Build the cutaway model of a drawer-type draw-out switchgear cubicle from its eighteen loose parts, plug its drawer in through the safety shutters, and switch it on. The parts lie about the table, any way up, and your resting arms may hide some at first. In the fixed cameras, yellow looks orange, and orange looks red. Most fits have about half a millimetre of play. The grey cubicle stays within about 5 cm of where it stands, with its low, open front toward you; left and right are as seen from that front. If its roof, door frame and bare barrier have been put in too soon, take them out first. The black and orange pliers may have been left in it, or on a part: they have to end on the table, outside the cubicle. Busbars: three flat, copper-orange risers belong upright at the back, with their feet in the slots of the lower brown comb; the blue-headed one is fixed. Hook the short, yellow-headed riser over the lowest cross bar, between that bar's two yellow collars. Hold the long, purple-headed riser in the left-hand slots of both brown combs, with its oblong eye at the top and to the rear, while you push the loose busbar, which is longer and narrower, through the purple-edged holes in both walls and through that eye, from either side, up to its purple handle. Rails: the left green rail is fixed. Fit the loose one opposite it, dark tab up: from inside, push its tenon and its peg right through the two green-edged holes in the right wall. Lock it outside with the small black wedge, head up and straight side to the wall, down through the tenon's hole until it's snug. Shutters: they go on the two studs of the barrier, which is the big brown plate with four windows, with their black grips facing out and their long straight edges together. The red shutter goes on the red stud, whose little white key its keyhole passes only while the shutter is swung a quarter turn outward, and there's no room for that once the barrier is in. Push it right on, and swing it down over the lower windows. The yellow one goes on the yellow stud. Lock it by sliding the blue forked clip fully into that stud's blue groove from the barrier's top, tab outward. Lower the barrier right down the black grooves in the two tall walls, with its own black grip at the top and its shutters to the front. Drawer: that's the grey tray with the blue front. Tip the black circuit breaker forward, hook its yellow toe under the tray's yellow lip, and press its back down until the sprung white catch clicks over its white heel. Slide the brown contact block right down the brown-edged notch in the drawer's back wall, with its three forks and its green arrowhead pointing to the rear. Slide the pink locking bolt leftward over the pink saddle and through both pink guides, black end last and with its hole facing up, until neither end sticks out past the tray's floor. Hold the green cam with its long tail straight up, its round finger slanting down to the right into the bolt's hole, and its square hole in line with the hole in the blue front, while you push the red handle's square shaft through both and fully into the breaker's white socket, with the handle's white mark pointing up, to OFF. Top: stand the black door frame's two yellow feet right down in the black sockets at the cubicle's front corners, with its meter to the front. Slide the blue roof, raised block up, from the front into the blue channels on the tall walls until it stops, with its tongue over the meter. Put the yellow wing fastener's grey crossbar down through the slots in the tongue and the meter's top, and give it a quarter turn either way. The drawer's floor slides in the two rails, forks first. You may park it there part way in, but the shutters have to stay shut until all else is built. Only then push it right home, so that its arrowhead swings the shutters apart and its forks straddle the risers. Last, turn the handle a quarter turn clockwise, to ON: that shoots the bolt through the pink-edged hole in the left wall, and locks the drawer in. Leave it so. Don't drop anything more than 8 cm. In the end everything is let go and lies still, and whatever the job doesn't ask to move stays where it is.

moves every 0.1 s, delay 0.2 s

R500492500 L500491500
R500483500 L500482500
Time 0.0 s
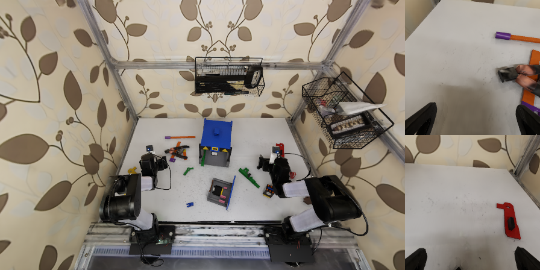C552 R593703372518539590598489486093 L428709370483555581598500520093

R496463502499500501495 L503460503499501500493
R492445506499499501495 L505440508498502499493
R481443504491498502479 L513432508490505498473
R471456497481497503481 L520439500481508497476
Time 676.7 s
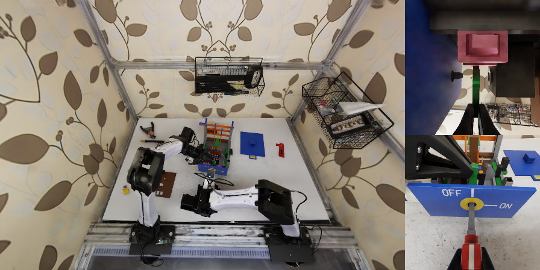C552 R509701335518553583598498480016 L509696357586548483519500598007

R500499501
R501498501501501501490
R502497503
R502497505
R501498502
R499500499500500500490
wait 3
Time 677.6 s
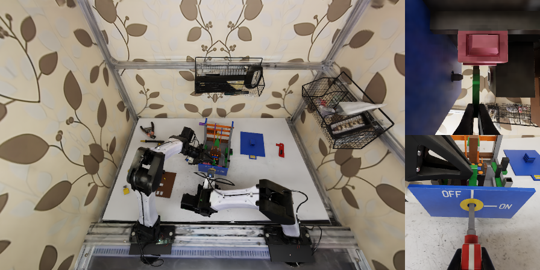C552 R509701335518553583598498480016 L509696357586548483519500598007

hold
R500500502
R501499502502501500490
R502499505503501500490
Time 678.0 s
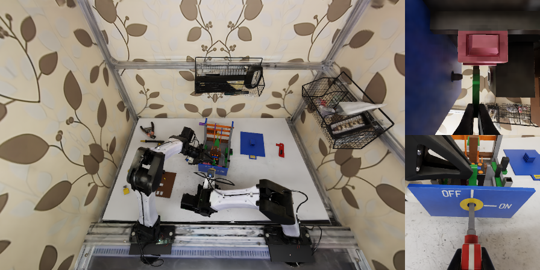C552 R509700335518553583598498480016 L509696357586548483519500598007

R503498507503502500490
R503498507503501500490
R501499504
R500501500502500500490
R499502498501499500490
R499502498
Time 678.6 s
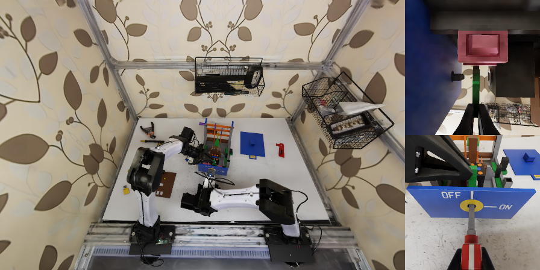C552 R509700335518553583598499479016 L509696357586548483519500598007

hold
hold
hold
hold
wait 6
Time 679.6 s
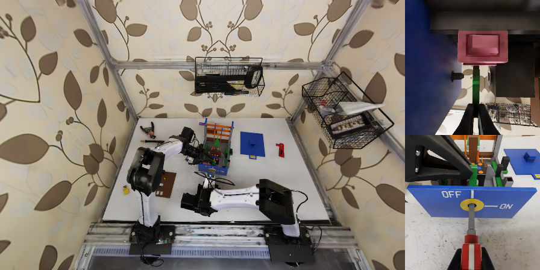C552 R509701335518553583598499480016 L509696357586548483519500598007

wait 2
R499499499
R496498497500501501490
R495499495
R495499494
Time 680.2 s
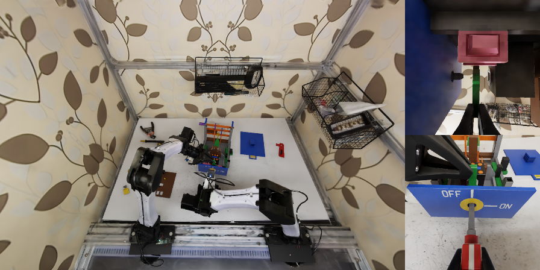C552 R509701335518553583598499480016 L509696357586548483519500598007

R497501496
R499501497500500499490
R499501499
hold
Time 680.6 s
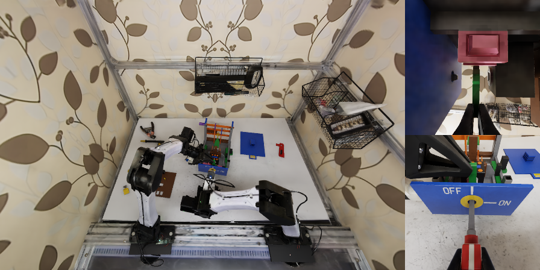C552 R509700333517553583598499480016 L509696357586548483519500598007

hold
hold
hold
hold
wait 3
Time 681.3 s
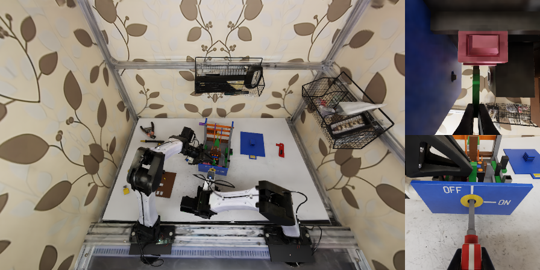C552 R509700333518553583598499480016 L509696357586548483519500598007

hold
hold
hold
R498499500501501501490
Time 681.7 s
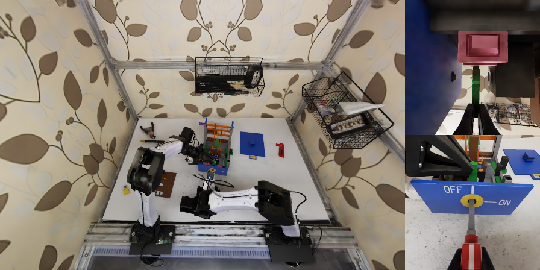C552 R509701333518553583598498480016 L509696357586548483519500598007

R497497501502501501490
R499498503
R501498505
R503498507501501500490
R505498509
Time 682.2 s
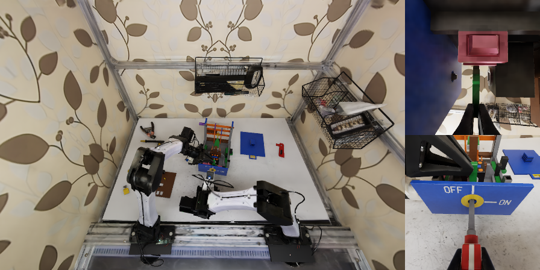C552 R508701333519552583598498479016 L509696357586548483519500598007

R505498509
R503499507500500500490
R502501505499499500490
R502501504
R502500504
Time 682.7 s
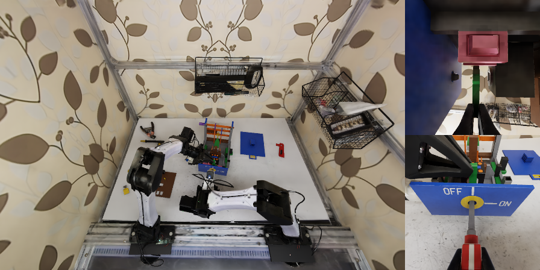C552 R509701334519552583598498479016 L508696357586548483519500598007

R502500504
R502500504
R502500504
R501499503
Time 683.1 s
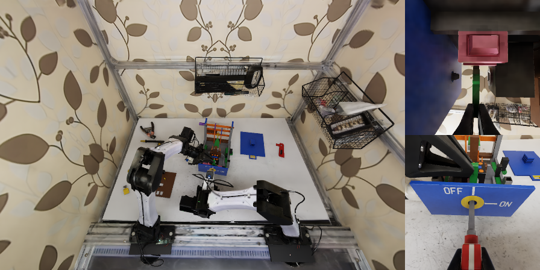C552 R509701334519552583598497480016 L508696357586548483519500598007

R501498501
R500499500
hold
hold
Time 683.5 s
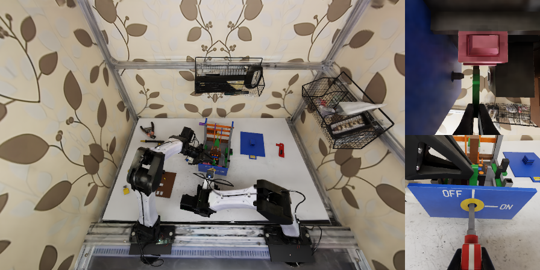C552 R509701335519552584598497480016 L508696357586548483519500598007

hold
hold
hold
hold
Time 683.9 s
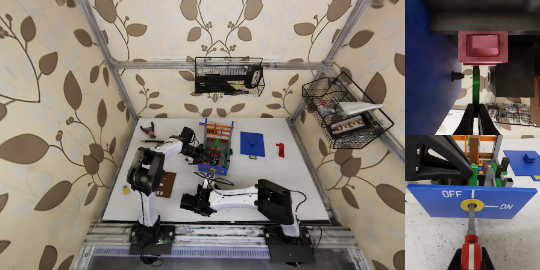C552 R509701335518553583598498480016 L508696357586548483519500598007

hold
R501499500
R501498501501501501490
R502497502
R502497503
R501499501
R499500499500500500490
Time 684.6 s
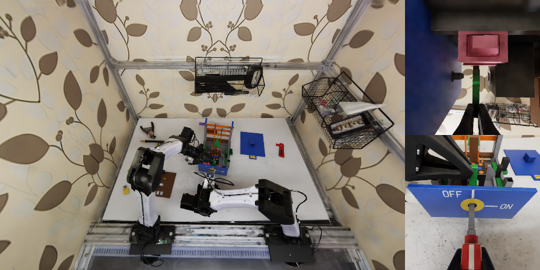C552 R509701335518553583598499480016 L508696357586548483519500598007

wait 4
L500501502500501501494
L501501503
L501501503
L501502503
L501503503
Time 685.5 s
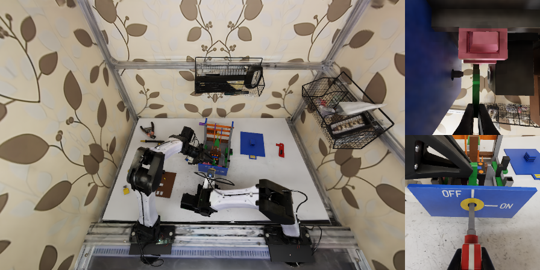C552 R509701335518554583598499480016 L508695357586549483519501598007

L501503503
L501504502
L501504502
L501503502
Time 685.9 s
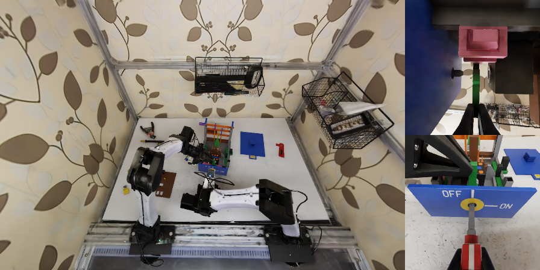C552 R509700335518554582598499480016 L508695357585549483519501598007

L501503502
L501503502
L501502502
L500502502
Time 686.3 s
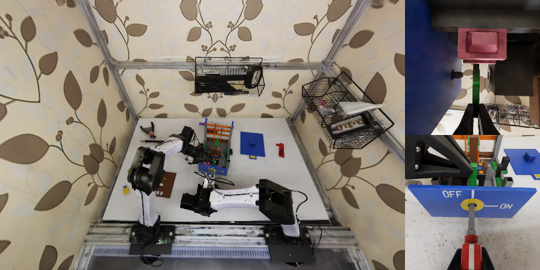C552 R509700335518554582598499479016 L508695357585549482520501598007

L500501502
L500501502
L500501502
L500500502
